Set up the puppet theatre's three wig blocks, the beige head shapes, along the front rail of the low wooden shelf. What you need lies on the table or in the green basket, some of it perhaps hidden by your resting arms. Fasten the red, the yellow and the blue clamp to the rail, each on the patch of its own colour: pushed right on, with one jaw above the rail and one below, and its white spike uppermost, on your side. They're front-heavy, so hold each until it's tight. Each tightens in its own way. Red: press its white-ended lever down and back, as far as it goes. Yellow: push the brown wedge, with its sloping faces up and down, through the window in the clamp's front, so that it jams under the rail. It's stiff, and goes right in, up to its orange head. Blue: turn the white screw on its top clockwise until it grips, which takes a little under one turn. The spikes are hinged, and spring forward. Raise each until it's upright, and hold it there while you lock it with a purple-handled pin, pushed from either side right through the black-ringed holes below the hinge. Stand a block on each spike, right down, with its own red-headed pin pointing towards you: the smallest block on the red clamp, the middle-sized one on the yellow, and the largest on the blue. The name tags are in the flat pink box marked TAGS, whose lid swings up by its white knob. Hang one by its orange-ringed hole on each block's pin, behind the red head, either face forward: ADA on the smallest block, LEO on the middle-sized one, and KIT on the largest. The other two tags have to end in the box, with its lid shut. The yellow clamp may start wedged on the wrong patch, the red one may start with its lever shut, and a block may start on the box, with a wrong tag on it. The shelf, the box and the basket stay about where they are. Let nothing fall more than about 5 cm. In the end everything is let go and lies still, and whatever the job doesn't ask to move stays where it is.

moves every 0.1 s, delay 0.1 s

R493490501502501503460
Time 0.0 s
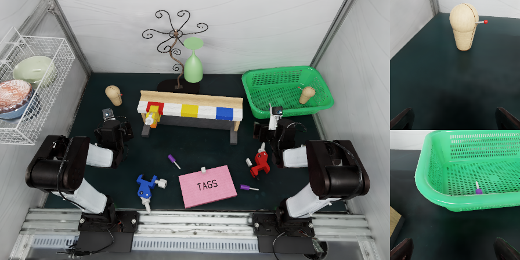C557 R574696385499546589600500501094 L413699383468546583594506532093

R486479502504501506460
R475460501508503512460
R467443502512505516477
R463432499514506522486
R464429496513508525500
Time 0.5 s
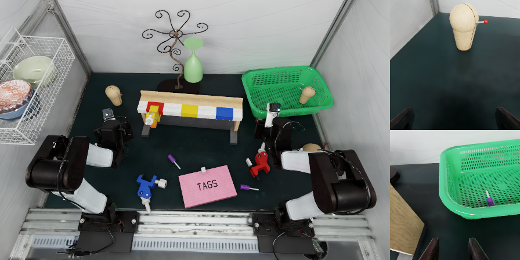C557 R565685384494538592599510503034 L413699383468546583594506532093

R463434489511508528500
R461439485509508530500
R455450482508507531500
R452458481506508531500
R447470479505508530500 L496490505501496496463
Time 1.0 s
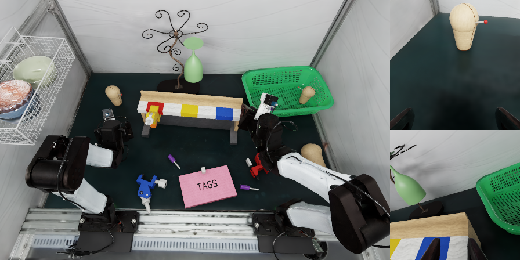C557 R544661379485518597591541506033 L413699383468546583594506532093

R446477478505509529500 L492481510502492491463
R446489476504510526500 L488458514504485484479
R448496473504510525500 L483436517507479478500
R452500468504511524500 L484427508505478476500
R454502464504511524500 L487433496499478476500
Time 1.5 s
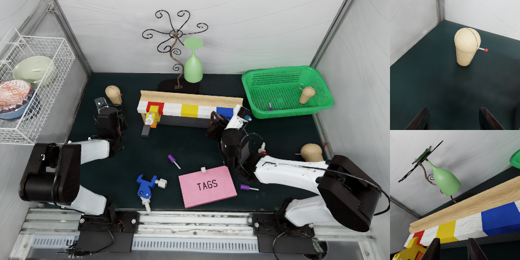C557 R516660367481512597577564508033 L412685389466545582590490542056

R458506460504511523500 L503454486487487480500
R460509458503511523500 L517468482479494484500
R464513457502511523500 L530483480473503489500
R466515458501511524500 L541492480470511492500
R467517463501511525500 L543506480468515496500
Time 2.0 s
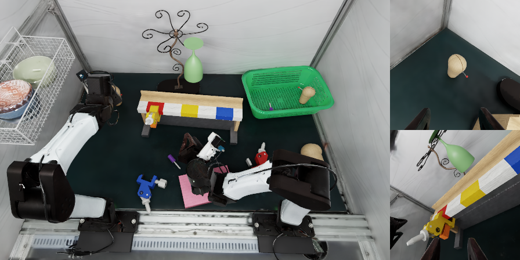C557 R493668349482506598562578507033 L416660391470558576582476552056

R468519467500511525500 L543514481468518498500
R466520479499512525500 L541517480471519500500
R464520488499511524500 L538513482474519501500
R465518506499511523500 L535509483478519502500
R468519517499511520500 L532507485480519502500
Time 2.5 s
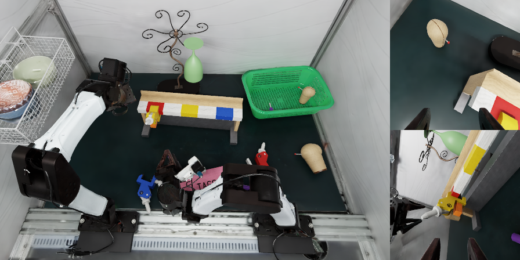C557 R475677340490501600538592503033 L432661387486580558592489538056

R473517526499510517500 L530506484482518502500
R475515531499509515500 L528505485483517502500
R480516533499507511500 L528505484483517502500
R481517532499506508500 L528504484483517502500
R483518530499504506500 L527505482484517501500
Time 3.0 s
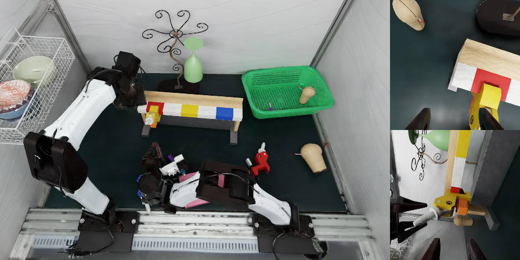C557 R464681350501499600513599500033 L444663384495590544598496519056

R484518530499504505500 L525505481484517501500
R487517527499503503500 L521506481486514501500
R488516523499502502500 L518506484487513501500
R490515520499501501500 L515508486489511501500
R491515518499501501500 L514508487490510501500
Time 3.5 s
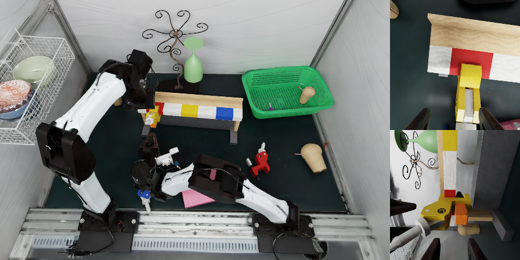C557 R460683361508499600501600501033 L453665380501595530600498502056

R492515517499500500500 L513509489491509501500
R492516517499500500500 L512508490492508501500
R494514512 L508505493494506501500
R495513507499500497500 L504502494496504501500
R496512503499499496500 L502499496498502500500
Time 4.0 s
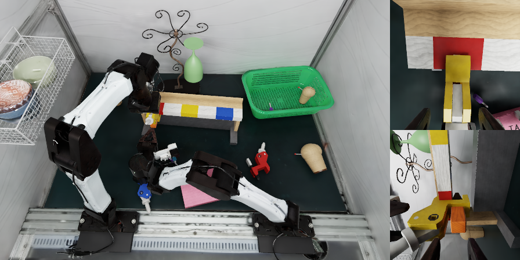C557 R458685367510499600496600501033 L457669377503597522600499494056

R496510501499499496500 L502498496
R497510501499499496500 L501498496
R497510501499499496500 L501498496
R497509501499499496500 L501498497
R498507500499500497500 L501498498
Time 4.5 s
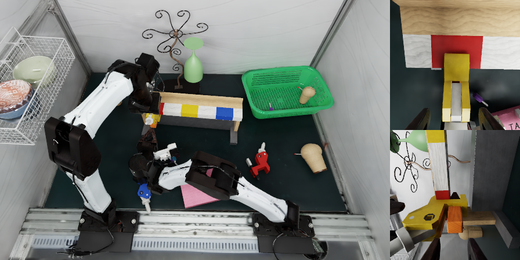C557 R458687368509500600497600501033 L457669377503598521600499493056

R499503500 L501498499
hold
hold
hold
hold
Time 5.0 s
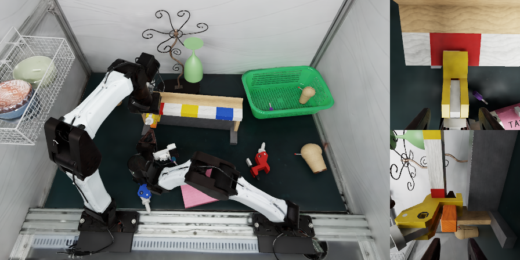C557 R457688368509500600499600500033 L458668376503598521600499492056

hold
R500497505
R500496511
R500496517 L500507503499501501500
R501498522500501499500 L501514505
R501501517 L501513505
R500503513 L500515506
R500502511 L498516505
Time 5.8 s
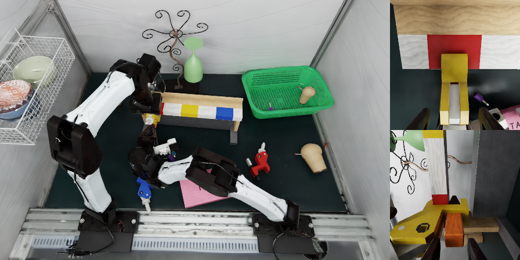C557 R458686374511500599498600500033 L458670377503598520600499491056

R499500511 L497518504
R500501510 L497518505
R500500507 L498513504
R500500505 L499513504
R499500503 L498513504
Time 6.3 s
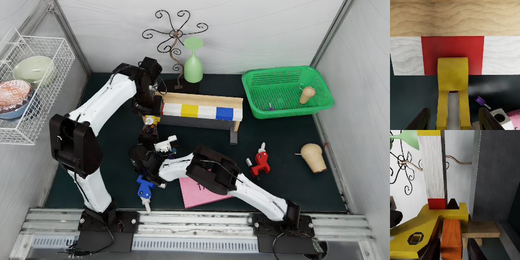C557 R458687377511500599499600500033 L458674378503598520600499490056

R499500502 L498515504
R499500502 L498515503
R499500502 L498512503
L497510502
R500500501500499500468 L497508502
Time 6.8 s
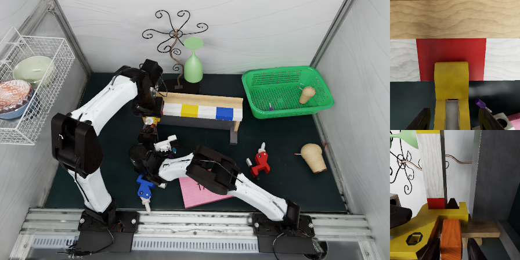C557 R458687377510500599499600500033 L459677378503598520599499490056

R500499501500500500468 L497507501
R501500500500500499480 L497507500
R501500500500500499480 L497507500
R501500500500500499480 L497506500
L497503501500499501460
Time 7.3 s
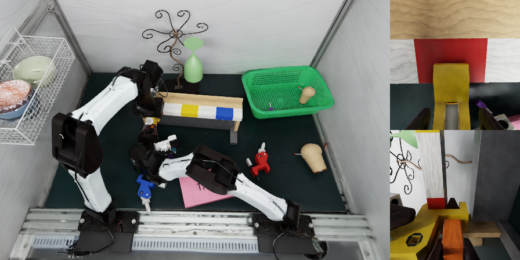C557 R458687377510500599499600500022 L459678378503598520599499490056

L498502502500499501460
L498501501500500501462
L500501501500500500469
L500501501500500500469
L500501501500500500469
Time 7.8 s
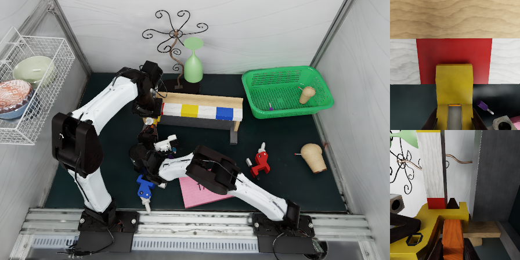C557 R458687377510500599500600500022 L458678379502598520600500490032

hold
hold
hold
hold
R496500494500499500490 L501500506502500500490
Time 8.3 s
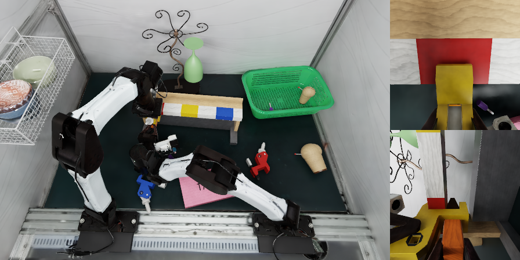C557 R458687377510500600500600500022 L458678379502598520600500490032

R492500487500497500490 L501498512504499499490
R489501482500496500490 L502497517507499499490
R488501480500496500490 L503495523510499499490
R486501475500495500490 L504493528512499498490
R483501470500494500490 L504491534515498498490
R482502465500494500490 L505489539517498497490
R480502459499494500490 L506487544520498497490
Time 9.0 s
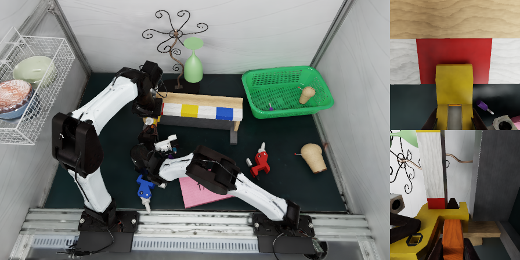C557 R458687377509500600499600500021 L458678379502598520600500490032

R479501455499493500490 L506487544519498497490
R479502451499493499490 L506487544519498497490
R479502449499493499490 L506487544519498497490
R482502450499495500490 L506487544519498497490
R485501452499496500490 L506487544519498497490
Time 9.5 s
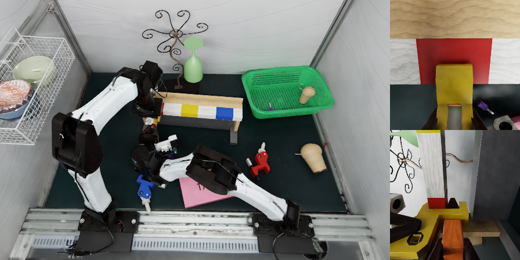C557 R458687377509500600500600500021 L458678379502598520600500490032

R487501454499497500490 L506487544519498497490
R490501455499499500490 L506487544519498497490
R492501456 L506487544519498497490
R492501456 L506487544519498497490
R491501456 L506487544519498497490
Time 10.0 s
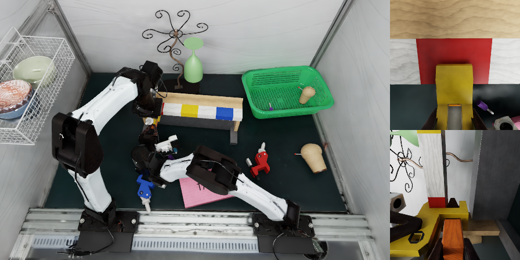C557 R458687376507500600500600500021 L458678379502598520600500490032

R491501456 L506487544519498497490
R491501456 L506487544519498497490
R491501456 L506487544519498497490
R491501456 L506487544519498497490
R491501456 L506487544519498497490
R491501456 L506487544519498497490
R485501455499498500490 L506487544519498497490
R479502453499496500490 L506487544519498497490
R473502450499494500490 L506487544519498497490
R467502446499491500490 L506487544519498497490
R467502440499491500490 L506487544519498497490
R467503433500490500490 L506487544519498497490
